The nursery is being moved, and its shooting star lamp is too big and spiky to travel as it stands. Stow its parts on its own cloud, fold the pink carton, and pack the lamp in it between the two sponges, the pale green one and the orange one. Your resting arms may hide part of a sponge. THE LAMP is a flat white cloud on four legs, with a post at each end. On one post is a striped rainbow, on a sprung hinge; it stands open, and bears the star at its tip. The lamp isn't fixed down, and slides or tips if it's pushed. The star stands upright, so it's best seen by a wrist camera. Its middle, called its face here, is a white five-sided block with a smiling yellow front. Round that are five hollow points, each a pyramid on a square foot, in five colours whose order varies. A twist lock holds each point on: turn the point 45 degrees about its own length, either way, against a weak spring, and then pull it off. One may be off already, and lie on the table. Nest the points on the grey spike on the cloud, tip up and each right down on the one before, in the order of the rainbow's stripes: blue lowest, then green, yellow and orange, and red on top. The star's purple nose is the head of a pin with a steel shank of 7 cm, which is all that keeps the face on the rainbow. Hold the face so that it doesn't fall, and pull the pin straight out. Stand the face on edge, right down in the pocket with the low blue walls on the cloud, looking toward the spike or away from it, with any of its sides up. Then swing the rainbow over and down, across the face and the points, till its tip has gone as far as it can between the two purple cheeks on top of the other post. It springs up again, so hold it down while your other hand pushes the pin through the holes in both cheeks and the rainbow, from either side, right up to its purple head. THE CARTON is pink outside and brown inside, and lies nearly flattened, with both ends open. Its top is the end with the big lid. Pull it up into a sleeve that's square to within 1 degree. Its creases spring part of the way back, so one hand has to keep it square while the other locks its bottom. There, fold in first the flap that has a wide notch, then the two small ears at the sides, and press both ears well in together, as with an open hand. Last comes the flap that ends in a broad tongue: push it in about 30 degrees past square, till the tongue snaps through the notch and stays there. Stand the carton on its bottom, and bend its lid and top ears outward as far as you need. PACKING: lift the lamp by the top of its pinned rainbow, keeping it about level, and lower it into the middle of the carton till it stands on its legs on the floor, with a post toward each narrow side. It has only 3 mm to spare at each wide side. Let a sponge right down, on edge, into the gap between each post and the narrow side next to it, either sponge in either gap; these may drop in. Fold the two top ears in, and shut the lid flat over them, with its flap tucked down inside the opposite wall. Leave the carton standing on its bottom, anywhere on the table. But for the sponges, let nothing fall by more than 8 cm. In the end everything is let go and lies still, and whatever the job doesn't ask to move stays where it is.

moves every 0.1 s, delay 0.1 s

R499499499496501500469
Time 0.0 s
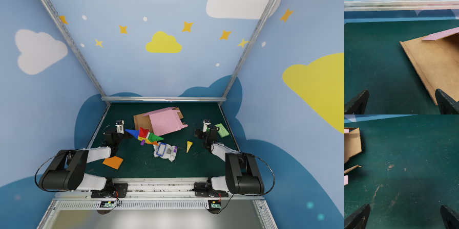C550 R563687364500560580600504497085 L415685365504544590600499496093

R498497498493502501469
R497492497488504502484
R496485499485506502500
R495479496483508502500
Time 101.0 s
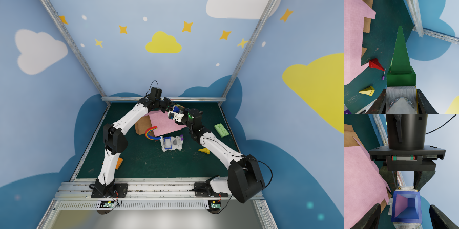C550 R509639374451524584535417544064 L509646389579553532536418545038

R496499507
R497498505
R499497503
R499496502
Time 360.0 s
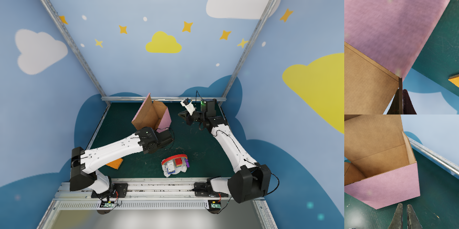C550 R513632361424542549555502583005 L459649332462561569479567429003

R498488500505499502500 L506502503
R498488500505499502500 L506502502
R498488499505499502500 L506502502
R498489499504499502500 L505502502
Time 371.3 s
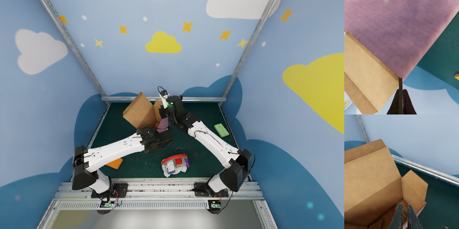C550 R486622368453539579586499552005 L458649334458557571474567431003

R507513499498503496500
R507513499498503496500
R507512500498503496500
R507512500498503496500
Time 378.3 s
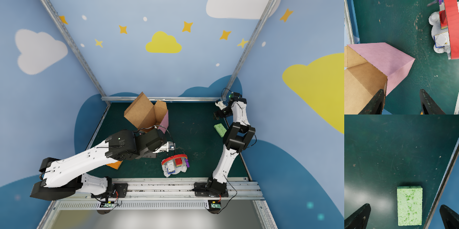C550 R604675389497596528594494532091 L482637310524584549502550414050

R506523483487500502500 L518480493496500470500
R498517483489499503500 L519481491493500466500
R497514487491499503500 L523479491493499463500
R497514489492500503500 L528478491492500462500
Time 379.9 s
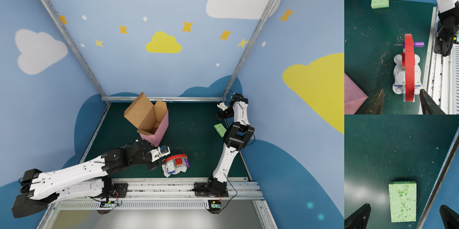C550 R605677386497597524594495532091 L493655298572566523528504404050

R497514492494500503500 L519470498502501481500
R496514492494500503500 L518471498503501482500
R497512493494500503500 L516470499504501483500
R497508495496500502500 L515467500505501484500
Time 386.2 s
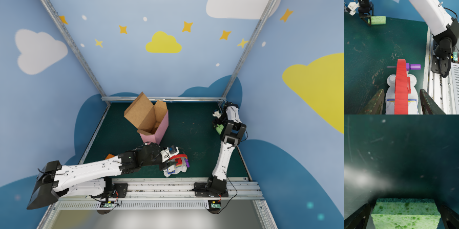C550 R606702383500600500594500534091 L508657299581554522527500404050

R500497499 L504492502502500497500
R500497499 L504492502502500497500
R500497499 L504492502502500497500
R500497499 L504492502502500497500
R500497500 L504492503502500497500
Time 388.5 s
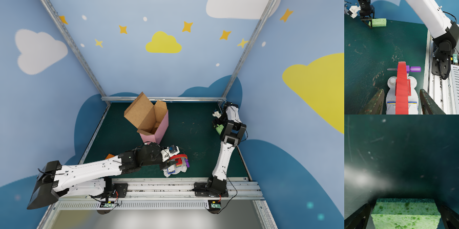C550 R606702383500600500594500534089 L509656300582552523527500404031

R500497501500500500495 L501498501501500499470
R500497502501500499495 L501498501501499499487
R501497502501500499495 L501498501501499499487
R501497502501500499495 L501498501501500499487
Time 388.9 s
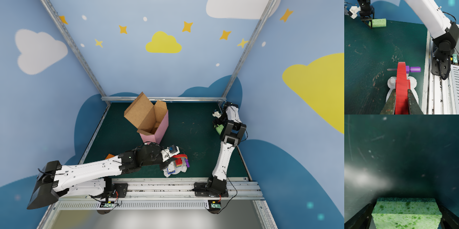C550 R606702383500600500594500535081 L509656299582552523527500404014

R500497501501501500495 L501498501
R500497501501501500495 L501498501
R500497501501501500495 L501498501
R500497501501501500495 L501498501
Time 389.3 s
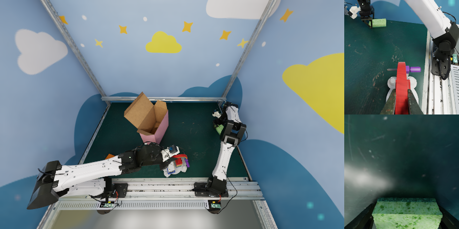C550 R606702382500600500594500535075 L509656299582552523527500404014

R500497501501501500495 L501498501
R500497501501501500495 L501498501
R500497502501501500495 L501498501
R500497502501501500495 L501498501
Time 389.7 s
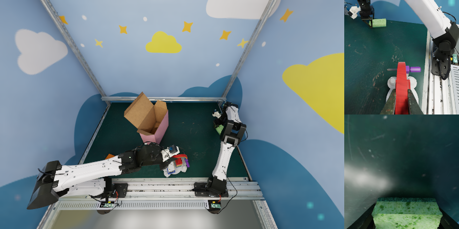C550 R606702382500600500594500535067 L509656299582552523527500404014

R500497502501501500495 L501498501
R500497502501501500495 L501498501
R500497502501501500495 L501499501
R500497502501500500495
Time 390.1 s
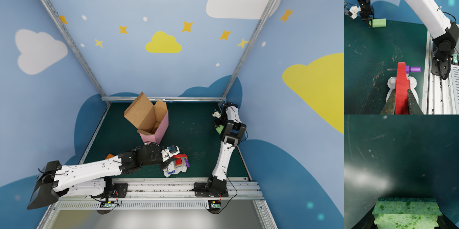C550 R606702382500600500594500535061 L509656299582552523527500404014

R500497502501500500495
R500497502501500500495 L501498501
R500497502501500500495
R500497502501500500509
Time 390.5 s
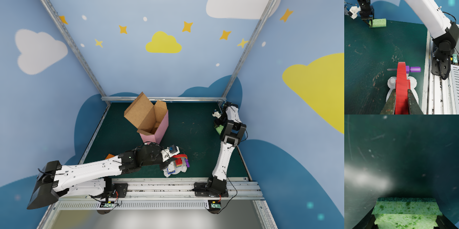C550 R606702382500600500594500535061 L509656299582552523527500404014

R501497502
R501497502
R501497503
R501497503
R501497502
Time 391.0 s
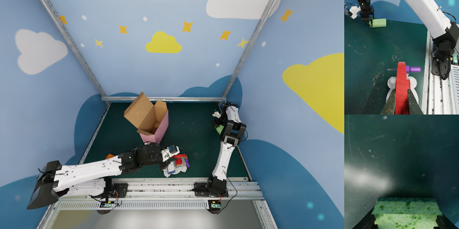C550 R606702383500600500594500535061 L509656299582552523527500404014

R500498501
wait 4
R500490501503500501500 L502492500
R500481501505500502500 L502485501501500498490
R500467501509500503500 L503473502501500497490
R499458500512500505500 L505461502502500496490
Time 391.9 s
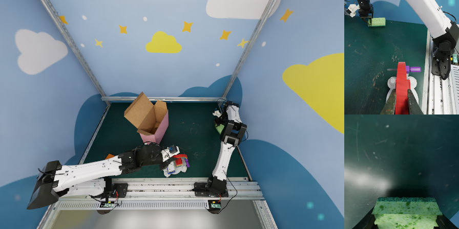C550 R606696384500600505594499535061 L509656299582552523527500404014

R499455499513500506500 L506449502502500494490
R502456500514500507500 L506438502503500492490
R503475500509500505500 L507440502504500489490
R501493499504499504500 L508443502505500487490
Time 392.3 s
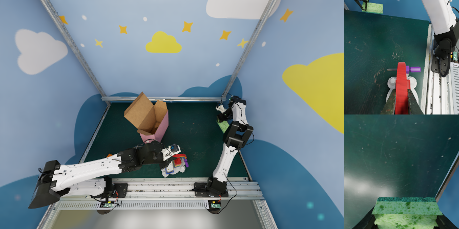C550 R606679384496598520594497533061 L509653300579557522527500404014

R499507499500499503500 L508450502505500487490
R499512499499499503500 L507453501505500487490
R500511499 L508452501504501487490
R500511499 L509451501505501486490
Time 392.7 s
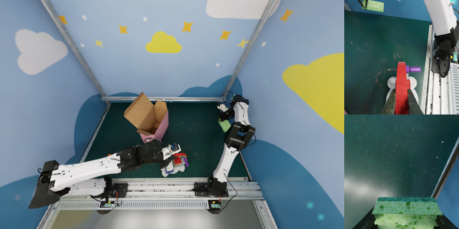C550 R605678384495598520594498533061 L508653300578558523528501404014

R501510500 L509450501505501486490
R501510500 L509450501505501486490
R501509500 L509450501505501486490
R501509500 L509450501505501486490
R502509500 L510450501505501486490
R502509500 L510450501505501486490
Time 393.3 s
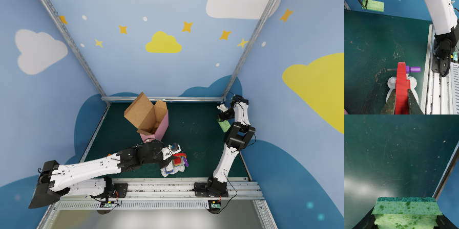C550 R605679383495598520594498533061 L509652300578557523528501404014

R502509501 L509453501505501486490
R502509501 L508457500504501487490
R502509500 L507459500504501488490
R502509501 L507459500504501488490
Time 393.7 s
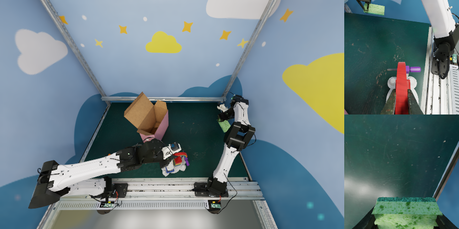C550 R605679383494598520594498533061 L509650300579556524528501404014

R502509501 L507459500504501488490
R502509501 L507459500504501488490
R502509501 L507459500504501488490
R502509501 L506462500504501488490
R502509501 L504469499503501490490
R502509500 L503478499502501492490
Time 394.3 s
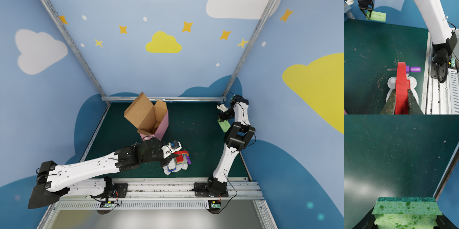C550 R605679384494598520594499534061 L510644301582551525528501404014

R502508500 L503486499501501495490
R502507500 L503489499501501495490
R502505501 L503489499501501495490
R501505501 L503489499501501495490
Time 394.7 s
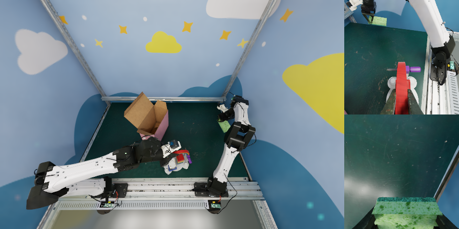C550 R605679383493598520594499534061 L510643301583551525528501404014

R501505501 L503489499501501495490
R501505501 L503489499501501496490
R502505501 L503490499501501496490
R501505501 L502490499501501496490
R501505500 L502491499501500496490
R502505500 L502491499501500496490
R501505500 L502491500501500496490
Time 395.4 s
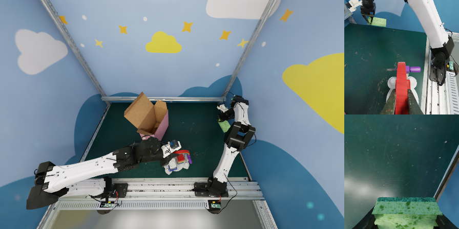C550 R605680384494598521594499534061 L511643300583550524527501404014

R501505500 L501492500501500497490
R501505500 L501492500501500497490
R501505500 L501493500
R501505500 L501493501
R501505500 L503485509501499497490
R501505500 L506477517501497496490
R501505500 L511464530501496496490
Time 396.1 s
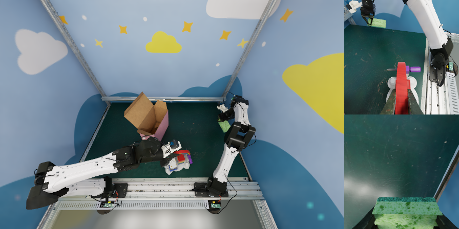C550 R605679384494598521594499534061 L511640301584548524527501404014

R501505500 L515460541501493496490
R501505500 L515463547501491498490
R500505500 L512469545500490501490
R500505500 L508472541499489503490
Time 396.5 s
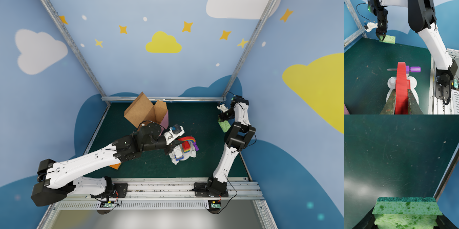C550 R605679384494598521594499534061 L517622314586539532535502406014

R500505500 L506472539498488503490
R500505500 L500469537498485503490
R500505500 L496466536498483502490
R500505500 L488466533497479503490
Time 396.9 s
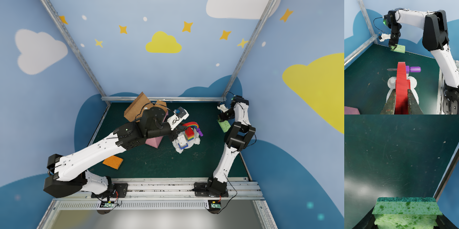C550 R605680384493598521594499534061 L519604325582537543546502411014

R500504499 L481468532497477503490
L471477529495475504490
L464486527494473506490
L458498528493473508490
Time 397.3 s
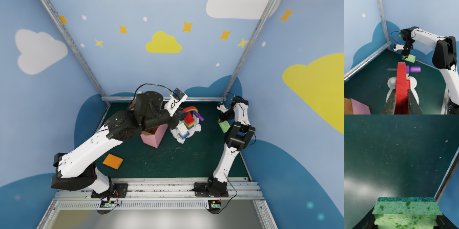C550 R606681384493598520594499534061 L513587330574534558562500421014

L455507529493473509490
L462517527493477509490
L462522529494478509490
L462523532494479508490
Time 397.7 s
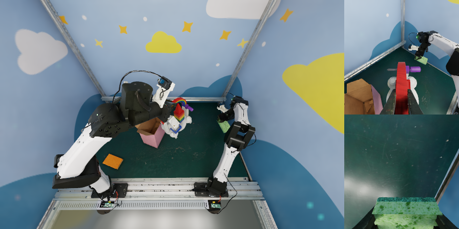C550 R606681383493598520594500534061 L503584335563537569574499433014

L464520530495481507490
L460518532495481507490
L458517533496482507490
L460516530496484506490
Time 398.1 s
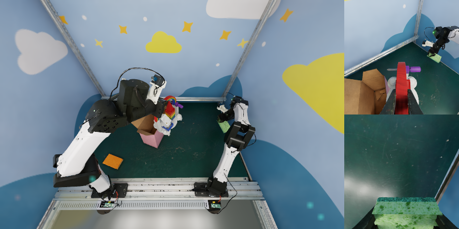C550 R605681383493598520594500534061 L493588343551543575583500444014

L461519532496484506490
L462521530496485507490
L465523528495487507490
L473522521496490507490
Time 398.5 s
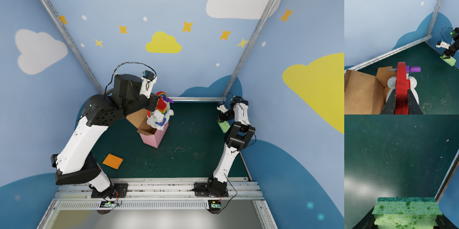C550 R605681383493598520594500534061 L482590353540545580589501455014

L477521517496492506490
L481521515496493506490
L482518514496494505490
L482514514497494504490
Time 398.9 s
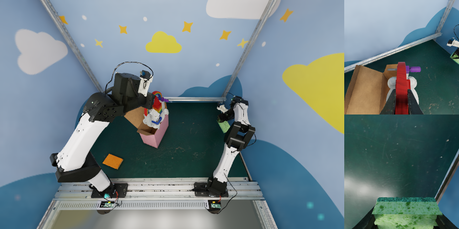C550 R605681383493598520594500534061 L477593357535548580591501459014

L483514513498494505490
L486515511498495505490
L488516511497495505490
L488515511497495505490
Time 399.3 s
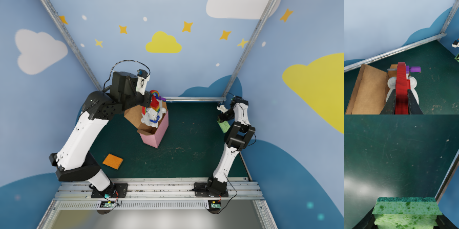C550 R605681383493598520594500534061 L475594359533549581592501462014

L487513511498495505490
L488513511498496505490
L491514509498496505490
L493513507498497505490
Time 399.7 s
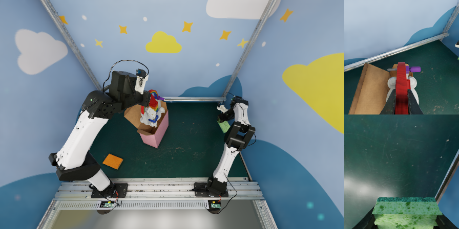C550 R605681383493598520594500534061 L473594360531549581593502463014

L495513506498497504490
L495513506498497504490
L495513506498497504490
L495513506498497504490
L495513506498497505490
L495512506498497504490
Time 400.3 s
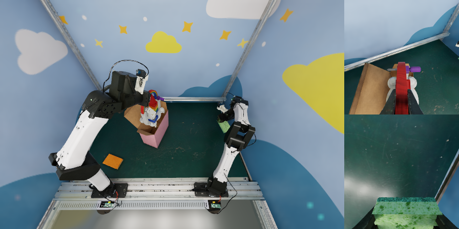C550 R605681383493598520594500534061 L473595361531550581593502463014

L494508505499497503490
L495507505499497503490
L495507505499497503490
L495506504500497503490
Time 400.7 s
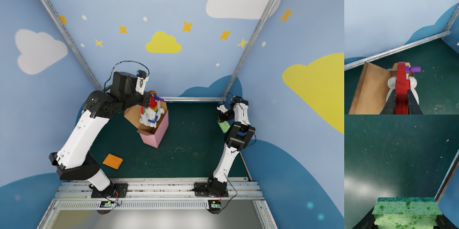C550 R605681383493598520594500534061 L473596361531550581593502463014

L496506504500498503490
L497503504501498503490
L497498504503498502490
L499494504504498501490
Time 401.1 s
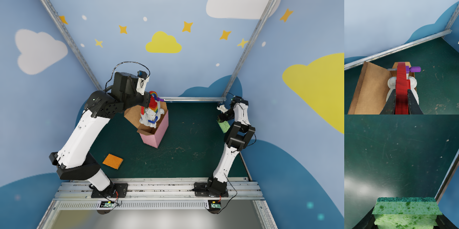C550 R605681383493598520594500534061 L473597361530551580593503463014

L500492504506498500490
L500491504506498500490
L500489504507498500490
L498489502506498500490
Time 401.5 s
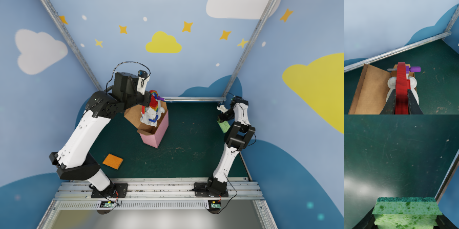C550 R605681383493598520594500534061 L474596363531548582593503463014

L497490501505498500490
L497492500504498500490
L496493499503498500490
L496494499503498501490
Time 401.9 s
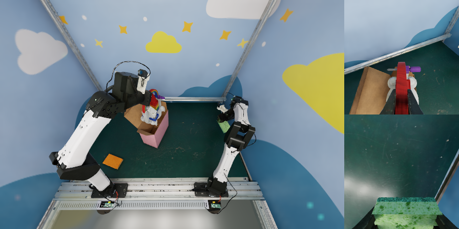C550 R605681383493598520594500534061 L474595363531547583593504463014

L496493499503498501490
L496494499503498501490
L496493499503498500490
L497498499503498501490
L497503499502497501490
L497507500502497501490
L497508500502496501490
L497506501503496500490
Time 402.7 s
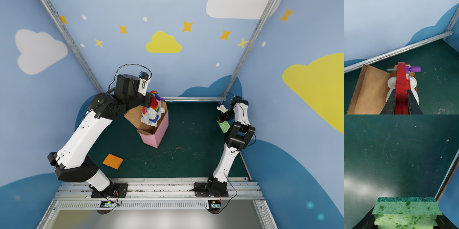C550 R605681383493598520594500534061 L474600363529550582593505464014

L497504501503496500490
L497502501503497499490
L496502500503497499490
L496503500503497499490
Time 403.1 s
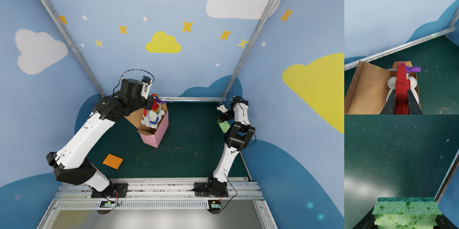C550 R605681383493598520594500534061 L475604364529550581593506464014

L495505500503497499490
L495507501503497499490
L495508501502497498490
L495507502502497498490
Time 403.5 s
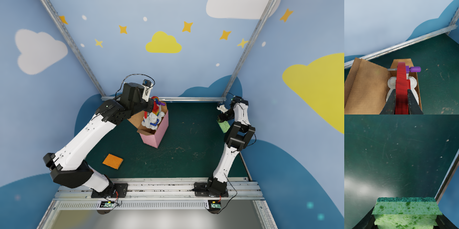C550 R605681383493598520594500534061 L475610364528551581593506464014

L496505501502497498490
L497503501502498497490
L496498500503498497490
L496497500503498497490
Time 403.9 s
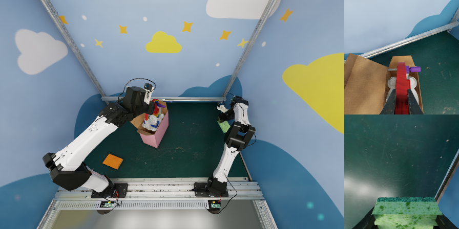C550 R605681383493598520594500534061 L475614364528552581593506464014

L495498500502498497490
L495499500502498497490
L495501500501498498490
L494501500501498498490
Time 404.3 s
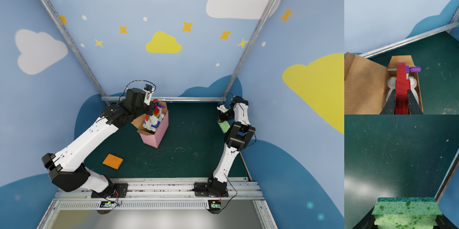C550 R605681383493598520594500534061 L475615364529551581593505464014

L494498500501498498490
L494496500502497498490
L495494499502497498490
L495493499502498498490
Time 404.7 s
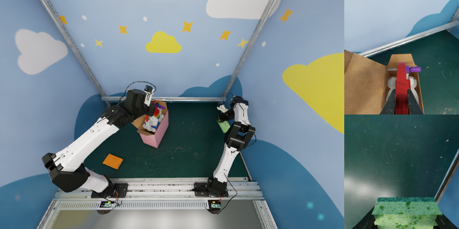C550 R605681383493598520594500534061 L475617364529551581593505464014

L494494499502498498490
L494494498501498498490
L494494498501498499490
L495494499501498499490
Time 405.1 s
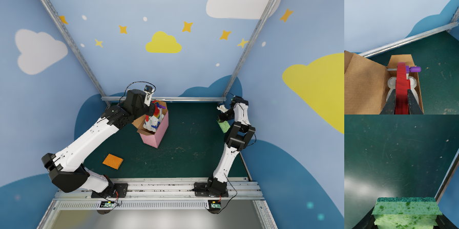C550 R605681383493598520594500534061 L475617364529551581593505464014

L494494499501498499490
L492501500500497497490
L490508501500497496490
L488514502499497495490
L487516503498498495490
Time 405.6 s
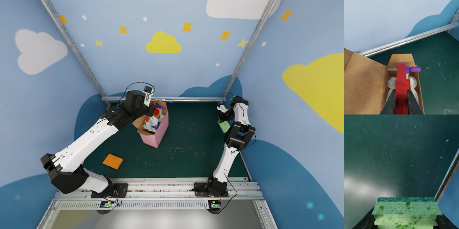C550 R605681383493598520594500534061 L473620365529551581593503465014

L491515503499498495490
L494513503500498495490
L496513502501498496490
L498513501502499496490
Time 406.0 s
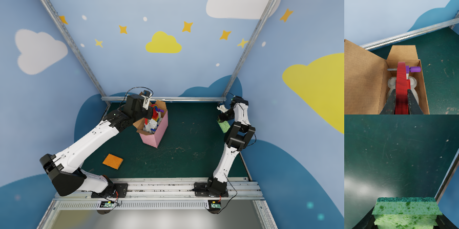C550 R605681383493598520594500534061 L471629365529554579594500465014

L498514501502499496490
L498514501502499496490
L499515502503498496490
L500517503503498497490
